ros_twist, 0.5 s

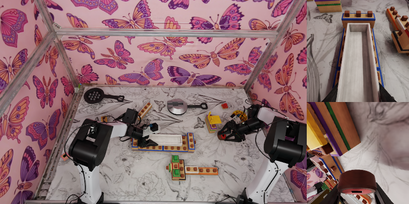R 340 -304 58, 2 65 -76, -31 -72 -62, 51. L 322 49 44, -2 -84 -54, -100 2 0, 52. Camera -116 71 879, 64 -1 -77, 0 -100 1

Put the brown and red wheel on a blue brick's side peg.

right_twist: {linear: {x: -0.015, y: 0.059, z: 0.020}, angular: {x: 0.21, y: -0.86, z: 0.82}}
right_gripper: {position: 0.036}
left_twist: {linear: {x: 0.000, y: 0.000, z: 0.000}, angular: {x: 0.00, y: 0.00, z: 0.00}}
left_gripper: {position: 0.037}
